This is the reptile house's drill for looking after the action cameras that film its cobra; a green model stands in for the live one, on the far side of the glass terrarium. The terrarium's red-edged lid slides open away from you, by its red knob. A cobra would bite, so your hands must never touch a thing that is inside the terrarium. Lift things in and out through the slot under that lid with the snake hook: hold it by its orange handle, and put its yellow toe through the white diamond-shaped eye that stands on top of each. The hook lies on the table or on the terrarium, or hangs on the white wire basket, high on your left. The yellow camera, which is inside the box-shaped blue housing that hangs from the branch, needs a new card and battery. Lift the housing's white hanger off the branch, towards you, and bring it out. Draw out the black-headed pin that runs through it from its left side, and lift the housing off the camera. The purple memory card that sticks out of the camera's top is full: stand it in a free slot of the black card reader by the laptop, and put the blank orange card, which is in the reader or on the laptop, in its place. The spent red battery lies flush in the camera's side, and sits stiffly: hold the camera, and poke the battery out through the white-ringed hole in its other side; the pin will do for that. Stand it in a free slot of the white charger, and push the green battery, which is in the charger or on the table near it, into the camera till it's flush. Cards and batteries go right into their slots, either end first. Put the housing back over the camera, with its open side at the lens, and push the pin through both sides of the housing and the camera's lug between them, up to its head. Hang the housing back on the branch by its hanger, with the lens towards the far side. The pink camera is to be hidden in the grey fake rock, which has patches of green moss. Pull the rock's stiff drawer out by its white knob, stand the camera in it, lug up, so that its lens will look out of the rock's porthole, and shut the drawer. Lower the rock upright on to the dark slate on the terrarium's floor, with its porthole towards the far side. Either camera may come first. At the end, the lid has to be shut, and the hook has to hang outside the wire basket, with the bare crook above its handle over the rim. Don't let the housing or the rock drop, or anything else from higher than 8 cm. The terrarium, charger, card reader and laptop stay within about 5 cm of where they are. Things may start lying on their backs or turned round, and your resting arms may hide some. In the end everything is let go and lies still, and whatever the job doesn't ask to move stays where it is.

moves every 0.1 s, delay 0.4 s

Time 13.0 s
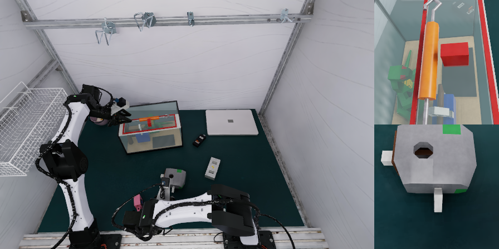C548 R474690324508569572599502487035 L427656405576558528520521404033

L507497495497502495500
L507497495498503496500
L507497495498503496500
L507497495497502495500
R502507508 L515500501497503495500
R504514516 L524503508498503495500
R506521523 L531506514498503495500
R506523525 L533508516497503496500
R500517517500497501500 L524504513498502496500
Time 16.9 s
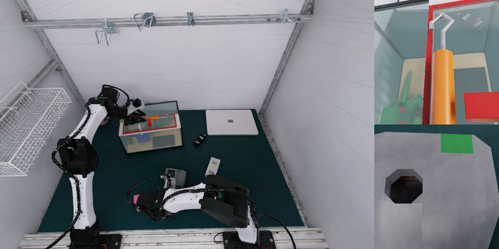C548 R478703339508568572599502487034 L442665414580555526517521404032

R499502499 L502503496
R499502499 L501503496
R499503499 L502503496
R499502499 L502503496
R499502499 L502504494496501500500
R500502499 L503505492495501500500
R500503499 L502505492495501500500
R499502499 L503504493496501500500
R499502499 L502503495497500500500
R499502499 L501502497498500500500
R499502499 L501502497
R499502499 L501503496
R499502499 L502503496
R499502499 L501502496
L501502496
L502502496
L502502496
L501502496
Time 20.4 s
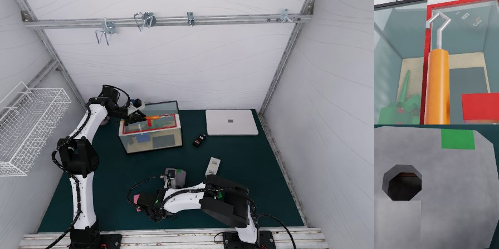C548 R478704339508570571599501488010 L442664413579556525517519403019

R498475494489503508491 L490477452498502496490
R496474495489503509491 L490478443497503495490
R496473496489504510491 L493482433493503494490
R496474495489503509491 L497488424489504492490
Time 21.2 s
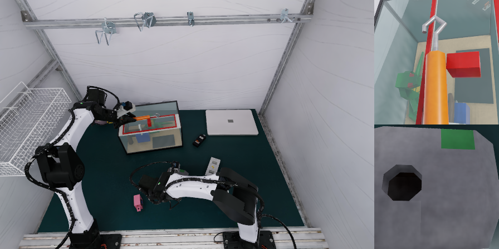C548 R480698339507587549598504479010 L431658405572557539524533408019

R495476495492502508491 L485494478504492494490
R495476494492502508491 L485492484506491495490
R495476494491502509491 L484497484506489495490
R496475495490503510491 L480506476503486495490
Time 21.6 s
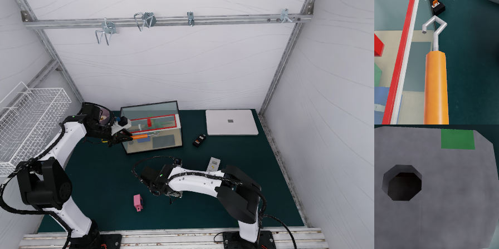C548 R480696338505592538596506474010 L431664379575561527525512404019

R496476496492502509491 L485500484504489496490
R496477494492502509491 L484499487505488497490
R495477493491502509491 L481504487505486497490
R495476493490502509491 L477511480503484497490
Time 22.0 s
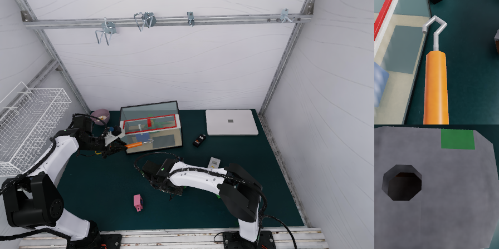C548 R480695338502596529595507471010 L426668369572560534535510407019

R495475493488502510491 L476511480503482497490
R495475493487503510491 L476511483503481497490
R495476495488502510491 L478510486503483498490
R494477496489502510491 L477512488503482498490
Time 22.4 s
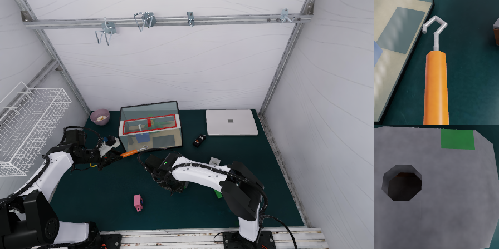C548 R481693338499598520594508467010 L421673361568560542548507412019

R494479495489502510491 L475515488503481497490
R494481496491502509491 L479512491504483497490
R494482495488502509491 L478513493504483498490
R494482495485503510491 L476513495504482498490
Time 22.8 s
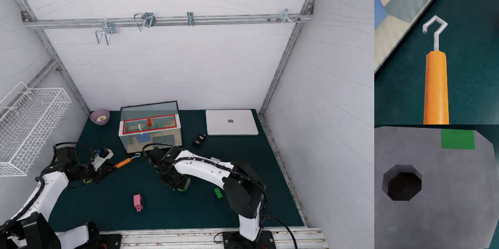C548 R481691337493600506592509461010 L414681352560560553563504423019

R494482495484503511491 L473515497504481498490
R495484494483503511491 L474514501504482498490
R495485492482503511491 L474514508505483498490
R493485491480503512491 L472515513505483499490
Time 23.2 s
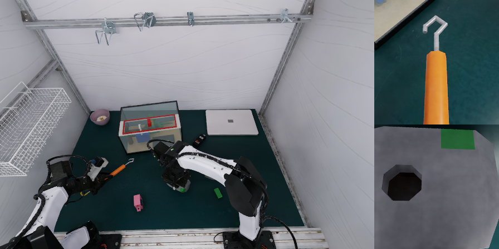C548 R482689336488599495590509456010 L408688346551560562577500436019

R493485491481503513491 L477517514506487500490
R492485490482503512491 L482516514506491501490
R492484490487501510491 L486507514507495502490
R492485490487501510491 L488502514508497503490
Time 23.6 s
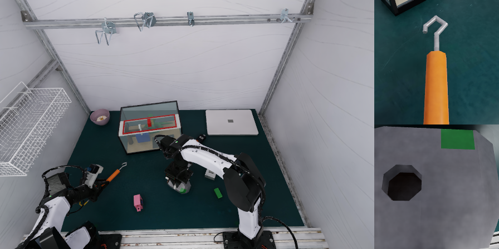C548 R483689336481597482587508451010 L403696343542560568586496450019

R493485491487502510491 L489501513509498503490
R493485492487502510491 L491504510508498503490
R494486492488502509491 L492504509507499502490
R494486492490501507491 L492497510507499503490
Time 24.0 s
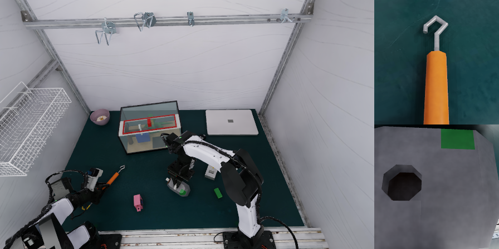C548 R483690335473590467584505446010 L399705344537561570591493459019

R494487491486502509491 L493495508506499502490
R495488490482504510491 L494495506504499502490
R495490491483504510491 L495495505504499501490
R494493490487502508491 L495495505504499501490
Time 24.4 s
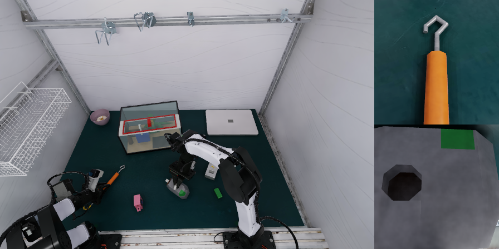C548 R483690335468586461582504443010 L398709344536560572591495459019

R494495489490501507491 L495495505504499501490
R495495489492500505491 L495495505504499501490
R495494490493500504491 L495495505504499501490
R496494492495500503491 L495495505504499501490
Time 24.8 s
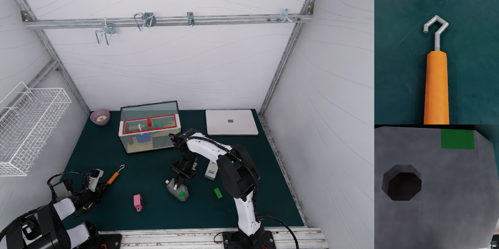C548 R484691335462579452580502440010 L398709345535559573591496459019

R496494493495500503491 L495495505503499501490
R496494493495500502491 L495495505503499501490
R496494493495500502491 L495495505503499501490
R497494493495500502491 L495495505503499501490
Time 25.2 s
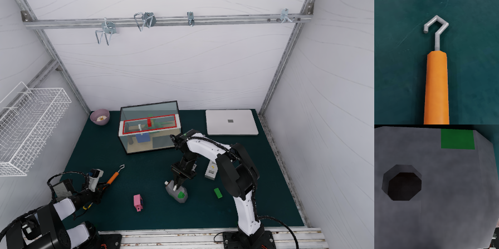C548 R483691334459576449580502440010 L398709345535559573591497459019

R497494493496500502491 L495495505503499500490
R497494493496500502491 L495495505503499501490
R497494493496500502491 L495495505503499500490
R497494493496500502491 L495495504503499500490
R497494493496500502491 L496495504503499500490
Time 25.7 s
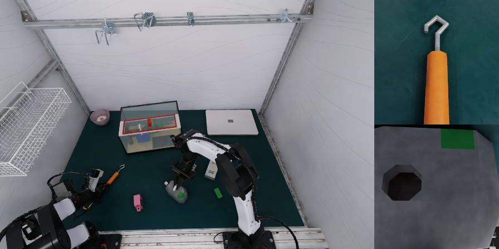C548 R483691334459576449580502440010 L398709345535559573591497459019

R497494493496500502491 L496494504503499500490
R497494494496501502491 L497494504503500500490
R498494495496501502491 L497495504503500500490
R498494495497501501491 L497495504503500500490
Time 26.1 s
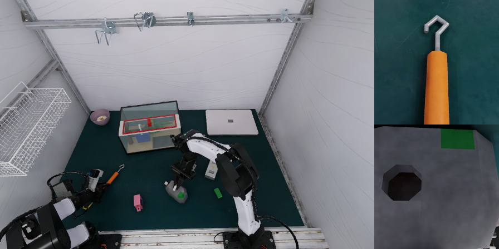C548 R483691334459576449580502440010 L397709345534559573591497460019

R498494496497501501491 L497494504503500500490
R499495496 L497494504503500500490
R499495496 L497494504503500500490
R499495496 L497495504503500500490
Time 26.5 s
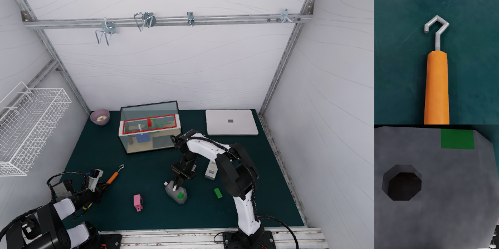C548 R483691334458575448579502439010 L397709345534559573591497460019

R499495496 L497494504503500500490
R499494497 L497495504503500500490
R499494497 L498495504503500501490
R499494497 L498495504503500500490
R498494496 L498494504503500500490
R498497496 L498498504503500500490
R499500497 L498501504503500500490
R499503498 L498500504
R499506498 L499500502
R498505499 L500500501502500500514
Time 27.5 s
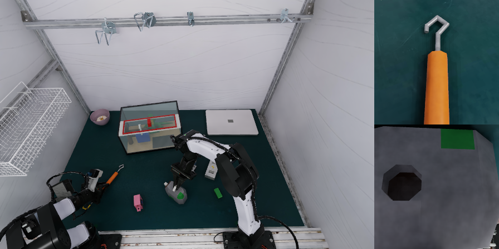C548 R483691333458574448579502439010 L397709345534559574592497460019

R499504500 L500500500501500500514
R500504501 L500499500501500500513
R500504501
R500504501
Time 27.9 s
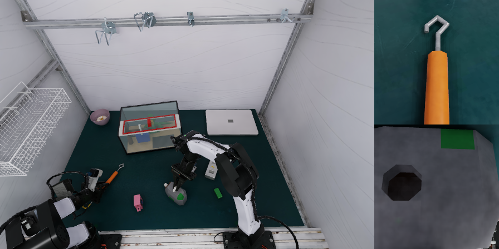C548 R482691332457573446579502439010 L397709346534558574592498460019

R500504501
R500504502501500499525
R500504502501500499525
R500504502501500499520
